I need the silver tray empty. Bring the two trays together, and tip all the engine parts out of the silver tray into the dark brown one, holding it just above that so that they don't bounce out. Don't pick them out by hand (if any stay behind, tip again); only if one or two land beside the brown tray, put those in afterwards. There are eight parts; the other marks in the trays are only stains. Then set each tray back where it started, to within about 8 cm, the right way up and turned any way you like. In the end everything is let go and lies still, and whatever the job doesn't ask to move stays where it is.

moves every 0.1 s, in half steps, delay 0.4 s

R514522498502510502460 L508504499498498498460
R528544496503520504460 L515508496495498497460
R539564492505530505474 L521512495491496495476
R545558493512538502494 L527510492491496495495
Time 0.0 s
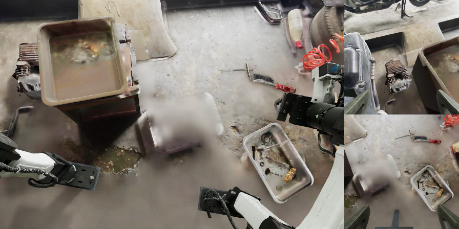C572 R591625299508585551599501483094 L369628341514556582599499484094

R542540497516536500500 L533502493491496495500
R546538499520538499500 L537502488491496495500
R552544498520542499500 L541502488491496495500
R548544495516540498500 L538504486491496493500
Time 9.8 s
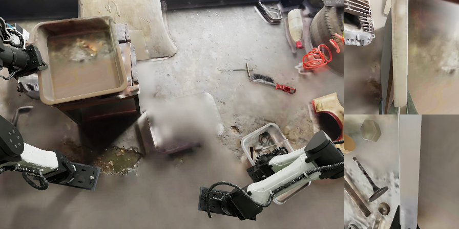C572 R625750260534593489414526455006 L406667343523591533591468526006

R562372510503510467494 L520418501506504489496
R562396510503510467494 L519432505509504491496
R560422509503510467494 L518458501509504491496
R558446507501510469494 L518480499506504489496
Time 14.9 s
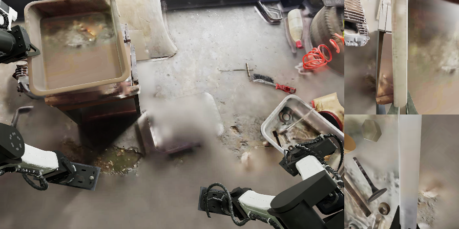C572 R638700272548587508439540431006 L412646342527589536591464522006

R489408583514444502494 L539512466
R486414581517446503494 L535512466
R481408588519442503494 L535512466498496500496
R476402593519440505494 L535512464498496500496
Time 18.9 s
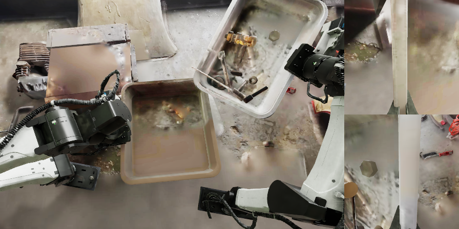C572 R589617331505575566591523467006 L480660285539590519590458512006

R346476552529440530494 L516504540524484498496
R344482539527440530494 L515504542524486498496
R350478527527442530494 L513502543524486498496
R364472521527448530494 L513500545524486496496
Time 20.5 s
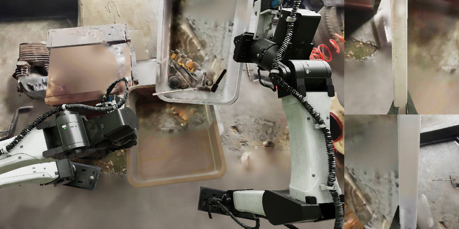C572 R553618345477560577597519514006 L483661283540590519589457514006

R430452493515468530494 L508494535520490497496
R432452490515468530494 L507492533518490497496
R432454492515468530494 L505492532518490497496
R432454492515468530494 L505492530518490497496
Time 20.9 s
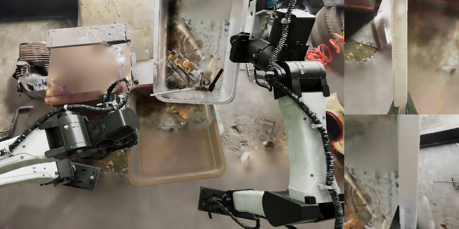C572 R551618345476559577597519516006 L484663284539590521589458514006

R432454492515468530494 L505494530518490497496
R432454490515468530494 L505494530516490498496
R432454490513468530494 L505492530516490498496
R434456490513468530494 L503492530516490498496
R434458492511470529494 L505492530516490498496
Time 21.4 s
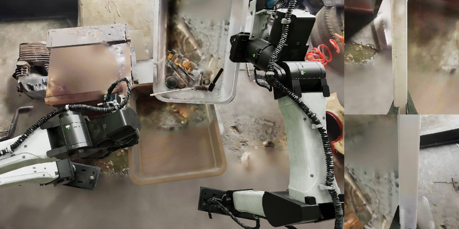C572 R551618345476558577597519516006 L484663285539589523589457514006

R436458492511470529494 L505492530516490498496
R438460491511470529494 L505492530516490498496
R438460491511470529494 L505492530516490498496
R438460491511470529494 L505492530516492498496
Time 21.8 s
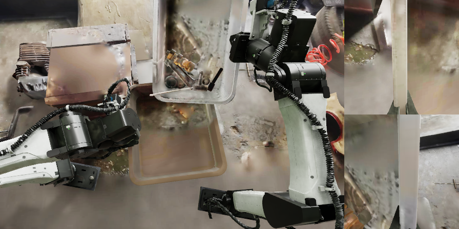C572 R551617345474557578597520517006 L484663285539589523589457514006

R438460491511472529494 L502494528516492498496
R438460493511472529494 L501496522512494498496
R442462491510472527494 L499498518510494500496
R444468491508474527494 L499496516510494500496
R446470490506474525494 L499496516508494501496
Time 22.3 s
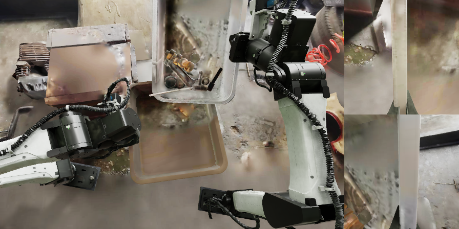C572 R550617345474557578596520518006 L485662286540588525589456514006

R446472490506474525494 L499496516508494501496
R446474490504474526494 L498496514508496501496
R446474490504474526494 L498496514508496501496
R444470491514474524494 L498496514508496501496
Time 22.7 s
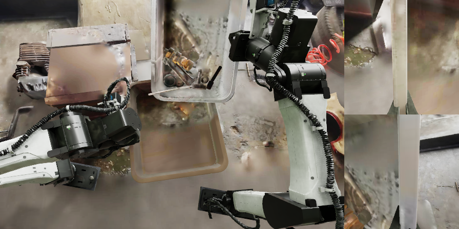C572 R549616346472555579596520520006 L485662287540588526589456515006

R442466489524474523494 L498496514508496501496
R438460490536472521494 L498496514507496503496
R434448492544470520494 L500496512505496505496
R435430496551470514494 L500496510501498506496
R437418500554468512494 L499492508499498506496
R441408495558468507494 L499486506
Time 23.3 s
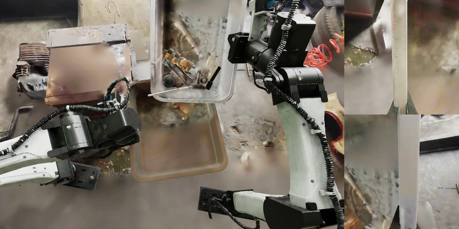C572 R549617345471552580596520521006 L485662287539588527589456515006

R444406489559470505494 L499482504499500504496
R446406476561472503494 L499480504
R446404466561474501494 L496480503
R454412455561478499494 L499478504500500500496
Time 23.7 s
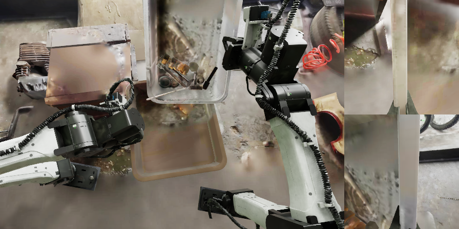C572 R545616343468540586595516528006 L485664287536589527590459515006

R463420447562480496494 L501476504502500498496
R472440438564484494494 L509468507503500493496
R477456431564488494494 L516460510506500489496
R477458429564488494494 L518458511506500487496
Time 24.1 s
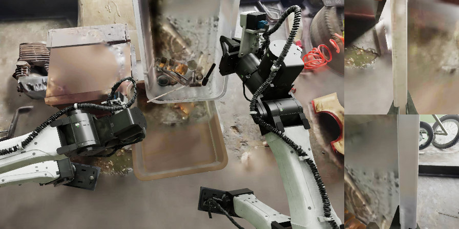C572 R541612340464525590593506536006 L485664288535590527590460515006

R479448432564488496494 L518458513506500485496
R483440454554490498494 L523454515507498483496
R487432466549492500494 L525452514507498481496
R490432473545494501494 L525454514507498481496
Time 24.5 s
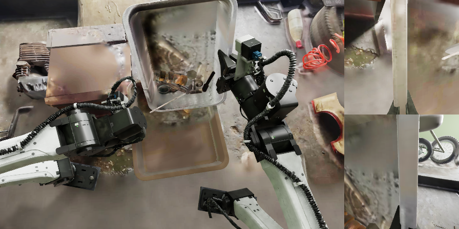C572 R539613329462510592592493539006 L486663288536589527590460515006

R489432471543494501494 L525454514507498481496
R489434469541494502494 L522454513507498483496
R484442476533492503494 L518456511506498485495
R486440478533492505494 L518456513506498485495
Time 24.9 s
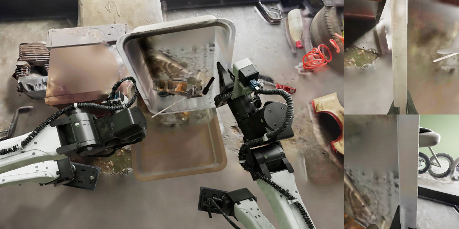C572 R538611321460494591591484539006 L485663288535590527591460514006

R488444478531492505494 L518458513506496485495
R488458476527492504494 L516458512506498485495
R485490484518492499494 L523452515507496481495
R481524497505492495494 L531448519510496476495
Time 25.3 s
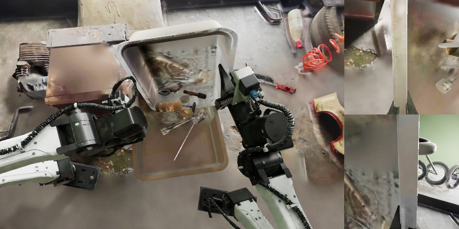C572 R538608318460485591591479536006 L486663288536589527590459514006

R478550514495494491494 L538444520510496472495
R477560522488494488494 L538444522510496472495
R478558526486494488494 L538444522512496472495
R480558527484496488494 L538444522512496472495
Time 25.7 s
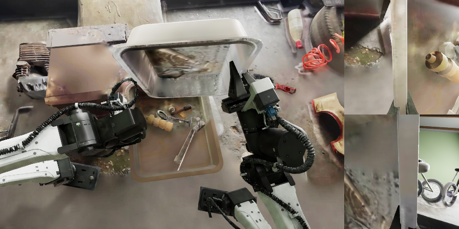C572 R540594311461464585592477532006 L483665287531592525592464514006

R480558527484496488494 L538444522510496472495
R480558527484496488494 L538444522510496472495
R480560527484496488494 L538444522512496472495
R480558527484496488494 L538444522512496472495
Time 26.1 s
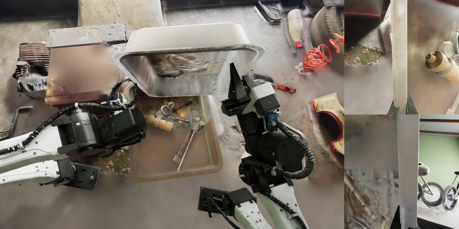C572 R539594310461461583592476532006 L483665287531592525592465515006

R480560527484496488494 L538444520510496472495
R480560529484496488494 L538444520510496472495
R480560529484496486494 L538444522512496472495
R480560529484496486494 L538444522512496472495
R480560529482496487494 L538444522512496472495
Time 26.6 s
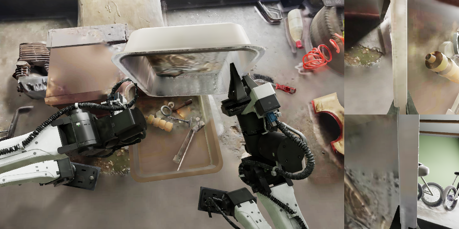C572 R539593310461461583592476532006 L483665287531592525592465515006

R480562529482496487494 L538444522510496472495
R480560529482496487494 L538444522510496472495
R480560529482496487494 L538444520510496472495
R480560529482496487494 L538444520510498472495
R480560529482496487494 L538444520510498472495
R480562529482496487494 L540444520510498472495
R480560529482496487494 L540444520510498472495
R482556527484496488494 L539444518510498472495
R483550523486496490494 L539444518510498472495
R483546521486496490494 L540444520510498472495
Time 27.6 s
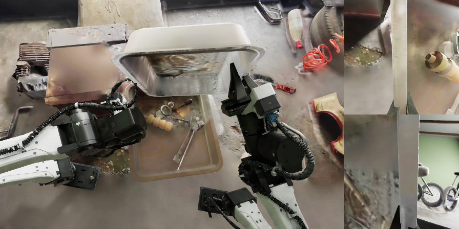C572 R539593310461460583592476532006 L483665287531592525592465515006

R483544521488496490494 L540444520510498472495
R485540519488496490494 L540444520510498472495
R485540519489496492494 L539444518510498472495
R499536531482500491494 L533442519510498472495
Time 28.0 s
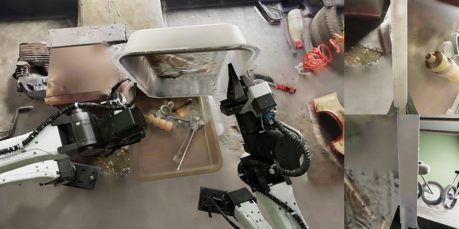C572 R539596311461463584592476532006 L483665287531592525592465515006

R512532541476506492494 L529442518510498474495
R535526553467514493494 L521438519510498474495
R554514560463520496494 L513434520510498474495
R570506558462524500494 L503430522512500474495
R579512554460526502494 L495428519512500476495
R564524547462522504494 L496432515511504478495
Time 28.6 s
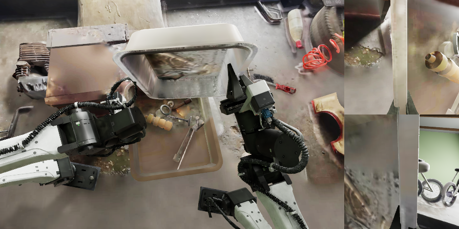C572 R540598313462467586592476531006 L483665287531592525592464516006

R568538544459520506494 L492436513509504480495
R571544540457522509494 L488440514507506483495
R568538534463518508494 L488442514507506483495
R571538527463520510494 L486440514509506482495
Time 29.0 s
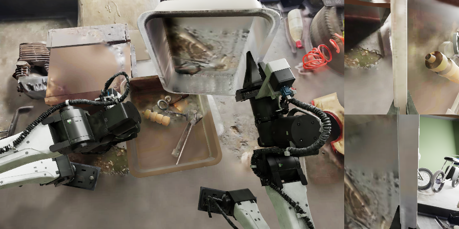C572 R551595319475478594595479521006 L481662290533590528591461518006

R572542523463520512494 L486438516509506480495
R568540520467518511494 L490438516509508480495
R571544513468518513494 L488438516509508480495
R574548509466518515494 L488440516511510480495
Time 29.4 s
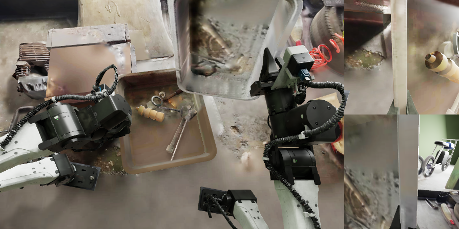C572 R563598323488493599598484510006 L476660292532590529591462519006

R570548507468516515494 L490440514511510480495
R567556504468516517494 L491436518511510480495
R562560498469516519494 L491438518511510480495
R560554497471514519494 L492442515509512480495
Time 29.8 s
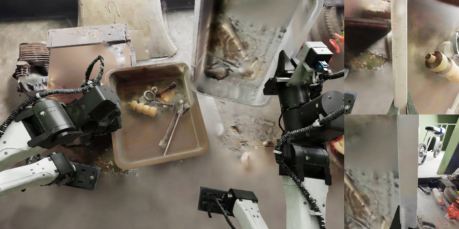C572 R575601324502505600599490499006 L470658295531590530591463520006

R562554492473514520494 L490446514509512480495
R563554488475516522494 L490446512509514480495
R558556485475514524494 L492446511509516480495
R554560483476514526494 L494446511509516478495
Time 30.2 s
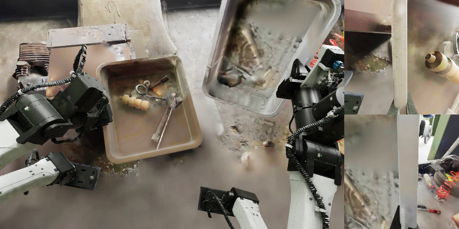C572 R588608323515518597599494486006 L464656299530590532590462521006

R553564479476514526494 L496446513509518478495
R549564478478512528494 L500448510509518478495
R547568476478512530494 L502450510509518478495
R543574475481512531494 L504452512506520477495
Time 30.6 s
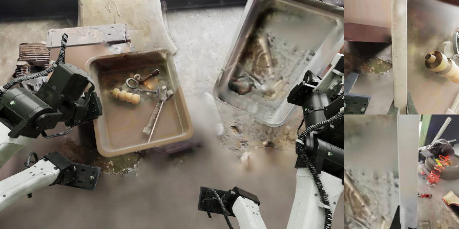C572 R600616319527530591596499472006 L457654303528590533590464523006

R538580474481512531494 L504456512505520477495
R536588470481512533494 L506458513505520477495
R534602468480512538494 L510462515505520477495
R531616465478512540494 L512466514502520475495
